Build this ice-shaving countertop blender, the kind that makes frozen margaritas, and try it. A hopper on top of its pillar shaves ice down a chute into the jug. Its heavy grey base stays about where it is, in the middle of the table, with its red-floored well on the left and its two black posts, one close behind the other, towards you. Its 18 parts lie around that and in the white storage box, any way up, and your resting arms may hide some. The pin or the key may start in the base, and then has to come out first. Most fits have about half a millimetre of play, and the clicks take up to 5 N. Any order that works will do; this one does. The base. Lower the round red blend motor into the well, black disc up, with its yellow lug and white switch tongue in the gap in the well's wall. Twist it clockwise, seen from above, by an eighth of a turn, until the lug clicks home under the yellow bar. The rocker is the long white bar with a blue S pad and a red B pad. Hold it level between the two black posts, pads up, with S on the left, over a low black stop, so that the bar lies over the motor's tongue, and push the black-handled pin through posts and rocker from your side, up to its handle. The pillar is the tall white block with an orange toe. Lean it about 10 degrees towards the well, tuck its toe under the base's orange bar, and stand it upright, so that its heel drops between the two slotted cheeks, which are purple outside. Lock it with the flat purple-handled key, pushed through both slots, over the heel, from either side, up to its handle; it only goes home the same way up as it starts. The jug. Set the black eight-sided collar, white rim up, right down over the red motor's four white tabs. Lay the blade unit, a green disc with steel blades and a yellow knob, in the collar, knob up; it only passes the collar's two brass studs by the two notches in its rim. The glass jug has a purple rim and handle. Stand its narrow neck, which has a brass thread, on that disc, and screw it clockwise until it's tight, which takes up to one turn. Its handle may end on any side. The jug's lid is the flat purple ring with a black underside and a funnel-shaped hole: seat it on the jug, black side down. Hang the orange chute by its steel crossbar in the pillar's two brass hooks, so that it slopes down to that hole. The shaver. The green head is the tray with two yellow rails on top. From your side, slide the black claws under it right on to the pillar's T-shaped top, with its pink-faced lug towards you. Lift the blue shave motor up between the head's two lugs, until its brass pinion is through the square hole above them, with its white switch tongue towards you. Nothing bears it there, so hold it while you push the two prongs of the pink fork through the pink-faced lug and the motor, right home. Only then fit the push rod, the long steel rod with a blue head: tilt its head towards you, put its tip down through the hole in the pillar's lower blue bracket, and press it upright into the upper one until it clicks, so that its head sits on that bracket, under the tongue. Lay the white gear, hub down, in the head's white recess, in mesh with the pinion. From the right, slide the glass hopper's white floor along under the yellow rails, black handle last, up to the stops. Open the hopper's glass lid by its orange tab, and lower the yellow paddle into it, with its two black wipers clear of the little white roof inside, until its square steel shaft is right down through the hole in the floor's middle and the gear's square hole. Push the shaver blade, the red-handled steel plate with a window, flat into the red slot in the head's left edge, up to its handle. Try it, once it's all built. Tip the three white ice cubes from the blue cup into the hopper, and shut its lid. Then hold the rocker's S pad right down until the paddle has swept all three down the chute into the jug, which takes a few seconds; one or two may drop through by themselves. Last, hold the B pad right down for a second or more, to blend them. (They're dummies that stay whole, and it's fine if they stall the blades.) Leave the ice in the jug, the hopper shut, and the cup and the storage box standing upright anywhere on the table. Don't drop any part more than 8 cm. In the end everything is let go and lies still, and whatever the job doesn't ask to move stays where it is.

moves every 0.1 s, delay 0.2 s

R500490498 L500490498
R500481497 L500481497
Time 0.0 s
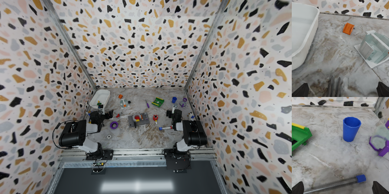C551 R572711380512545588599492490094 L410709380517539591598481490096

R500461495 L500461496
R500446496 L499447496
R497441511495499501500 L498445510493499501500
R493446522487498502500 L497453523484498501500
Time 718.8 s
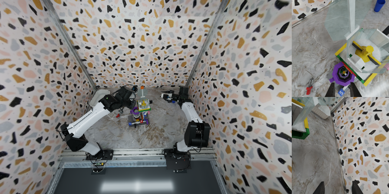C551 R538659390420527553520428566041 L478653363532574558585504448023

R519514523496508509511 L480510488500505497500
R521515523495509509511 L479515487500505497500
R527521526494510511506 L472522484499505497500
R522518521495508509500 L479513487501504497500
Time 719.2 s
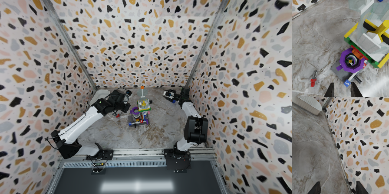C551 R544664397423524559532434568052 L468658359533576556584503446024

R522518519495508509512 L483513489501505496506
R523516518496508510512 L484518491501506496506
R528520520495510511506 L477529491500505497500
R522518516496508509500 L484520492501505497500
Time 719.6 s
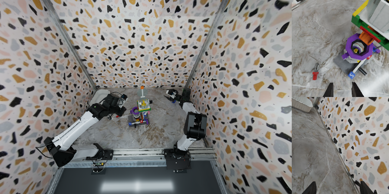C551 R551670403426521565544442569063 L459666356534577553583502444028

R522518514496507509500 L488518497502506496500
R524517514497508510500 L488520503503506495500
R530522515496510511500 L482530505502505495500
R524520511496508509500 L489521502502505496500
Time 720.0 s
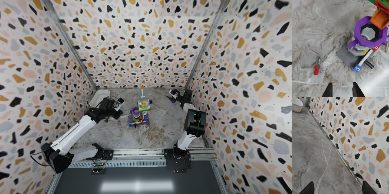C551 R558675407430518569555451568066 L452675355534579551582501443029

R523519510496508510500 L491517505504507495500
R525517509497508511500 L490517508505507494500
R531523509496509512500 L482526510504506494500
R525520507497508510500 L489519506504506495500
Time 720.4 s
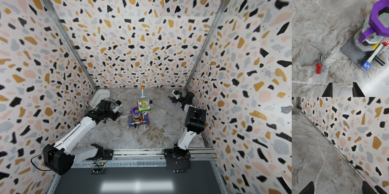C551 R565681409434515574565461565066 L445684357536579550582500442029

R523519504497507510500 L490518505505507494500
R523517503498507511500 L488521505506507494500
R528522503498509512500 L480529505506506494500
R523520502498507510500 L488522503505506494500
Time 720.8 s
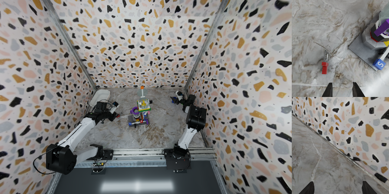C551 R573687410439511579574472561066 L438692359538577551581498441029

R523519499498507510500 L489519501507507494500
R523516498499508511500 L486519499509507493500
R527520496498509513500 L479526496510506493500
R522518497498507510500 L488519496508506494500
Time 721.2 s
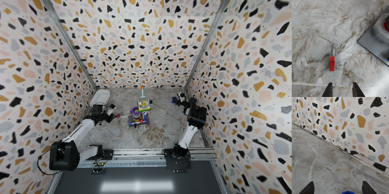C551 R580693410444508582581483557066 L430701361541575552581497441029

R523521495499507511500 L497518501510507495500
R525523492499508513500 L501520506512507495500
R521522493499507511500 L502520503509505495500
R515527494500505507500 L507516508507504496500
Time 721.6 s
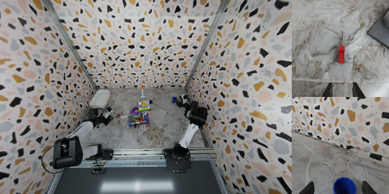C551 R587699408449505586586495551066 L423710360543571555580498440029

R506524498502503503500 L514506515508504496500
R502520500503502501500 L514504513507503496500
R502521500 L512501506504502496500
R503517501503502499500 L508498501503501497500
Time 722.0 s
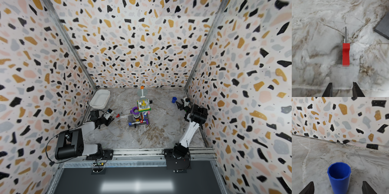C551 R592708406453503588588504547066 L423717363545569557579499438029

R503517502503502498500 L506498498502501497500
R503515502503502498500 L506499496501501497500
R502509506503502498500 L506500495500501497500
R501505509503502498500 L506501494500501497500
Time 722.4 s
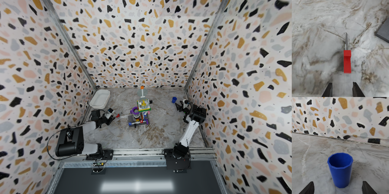C551 R591714406453503588588505547066 L424716365546566559578501438029

R500503511503502498500 L506501494499501497500
R498504512503502498500 L506501494499501497500
R498506512502502499500 L506502494499501497500
R500507510502502499500 L506502494499501497500
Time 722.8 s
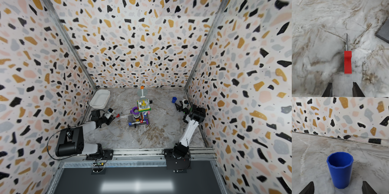C551 R590715407452502588588504548066 L424716365546566560578502438029

R502506507501503499500 L506501494499501497500
R504505505501503499500 L506501494499501497500
R504505504501503499500 L506501494499501497500
R503505504501503499500 L506502494499501497500
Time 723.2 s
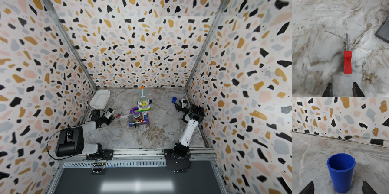C551 R589715409451502587587504548066 L424716365546566560578502438029

R503505504501503499500 L506502494499501497500
R503504504501503499500 L506501494499501497500
R503504504501503499500 L505501495500501497500
R504504504501503499500 L505500495500501497500
R503505504501503499500 L505500495500501497500
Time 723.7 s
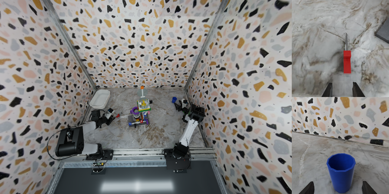C551 R589715409451502587587504548066 L425716365546566559579501438029

R503504504501503499500 L505500495500501497500
R503505504501503499500 L505500495500501497500
R503505504501503499500 L505500495500502497500
R503505504501503499500 L505500495500502497500
R503504504501503499500 L505500495500502497500
R503505504501503499500 L505500495500502497500
R503504504501503499500 L505500495500501497500
R502503504 L505500495500501497500
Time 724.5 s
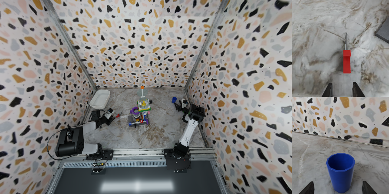C551 R590715409452502588588504548066 L425717365546566559579501438029

R502503503 L504499496
R502503503 L504498498
R502503503 L504498498
R502503503 L504498498
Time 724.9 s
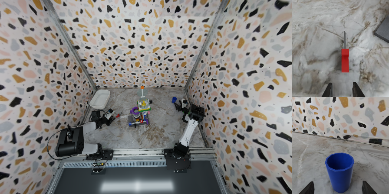C551 R590716409453502588588504547066 L425717364546566559579500438029

R502503503 L504498498
R502503503 L504498498
R501502502 L503498498
L502498499
L502498499
L502498499
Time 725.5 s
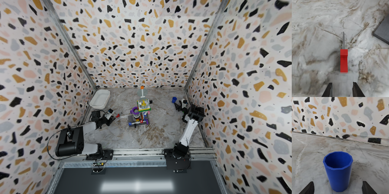C551 R590717409454502589589504546066 L425717364547566559578499438029

L502498499
L501498499
L502498499
R497499506501500499500 L506502504
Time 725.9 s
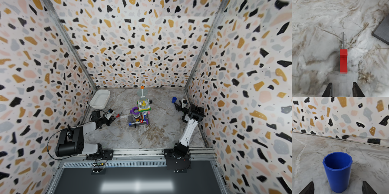C551 R590716409454501589589503546066 L426717364548566559578499438029

R494498511 L510507509501501501500
R495498510 L508507508
R495499511 L505510510
R496502511499501500500 L502508512501497502500
R497503511 L502508511501497502500
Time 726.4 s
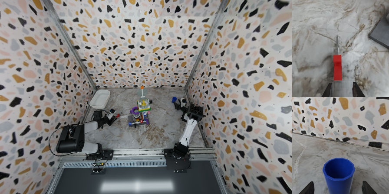C551 R588715412454500589589501546066 L429719365550565557576498436029

R496504510 L500506511501497502500
R498505508 L499504511502497502500
R498505508 L499505510501498502500
R499505507 L499504509
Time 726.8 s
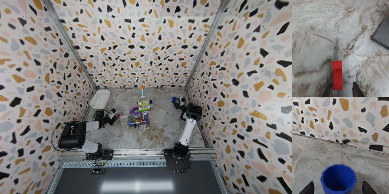C551 R587714416454499589589500546066 L431721367549565558577498436029

R498505507 L499504509
R498505508 L500503511501498502500
R498505507 L500502510
R499505504 L499500510502498502500
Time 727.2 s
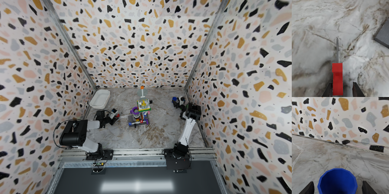C551 R586714418454499589589500546066 L431723368549566557577498436029

R500505502 L497498509502498502500
R501505501 L497499508502498502500
R501505500 L497499507
R501505500 L497499507
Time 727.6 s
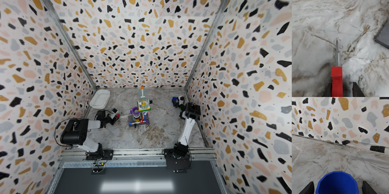C551 R585714419454500589589500546066 L432724369549565558577499436029

R501504500 L497500506
R501504500 L497500506
R501504500 L497500506
R501504500 L497500506
R501504500 L497500506
R501503500 L498500505
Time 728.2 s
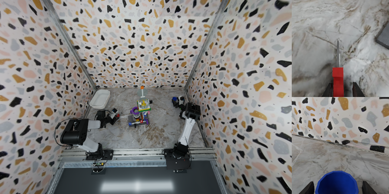C551 R585715419454500589589500546066 L432723369549565558577499437029

R501502500 L499499504
L499500502
hold
R501500500501500500460 L500500501500500500471
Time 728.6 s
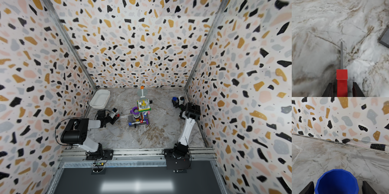C551 R585716419454501589589501546066 L431723370547566559578500437029

R501500500501500500460 L500500501500500500471
R501499500501500500460 L500499501500500500489
R500500500501500500460 L500499501500500500489
R500499500501500500460 L500499500500500500490
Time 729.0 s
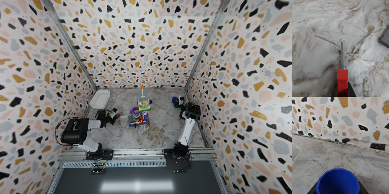C551 R585716419454501589589501546050 L431724370547566559578500437012

L500499500
L500499500
hold
hold
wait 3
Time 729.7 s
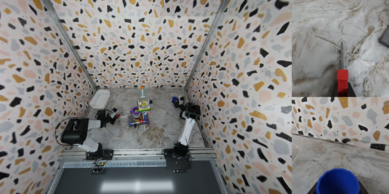C551 R585716419454501589589501546050 L431724370547566559578500437011

hold
R501484500 L500492500
R501470500 L500485500
R501463500 L500482500
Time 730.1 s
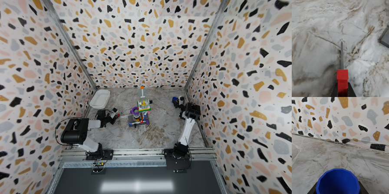C551 R585716419454501589589501546050 L431724370547566559578500437012

R498447496 L500473500
R496439493 L500469498
R492441486 L503471498503503502490
R489446483 L506476499507506505490
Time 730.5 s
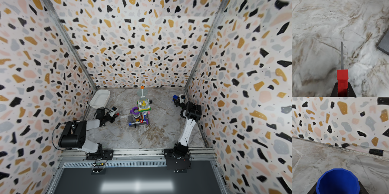C551 R585707419454501589589501546050 L431717371547565560578501437012

R488461483 L508488497507507506490
R487464482 L509490499509509508490
R486464481497500501490 L509487501513509510490
R487465481 L507486502514509509490
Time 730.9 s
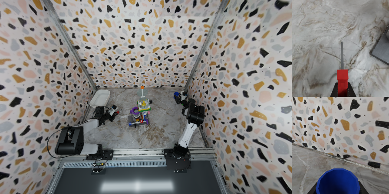C551 R583691416454499589589499546049 L433710371548563561575507434012

R487459481 L508484504516509510490
R486459480 L508484504517509510490
R487468481 L508486503516509509490
R484469477 L508484502518509510490
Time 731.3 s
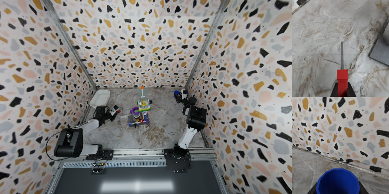C551 R580680411455500589589500545049 L436706372549560564568520429012

R481471474 L509483502519509511490
R483479477 L508486501516508509490
R479483473 L508484501517508509490
R476491468 L508484501518508510490
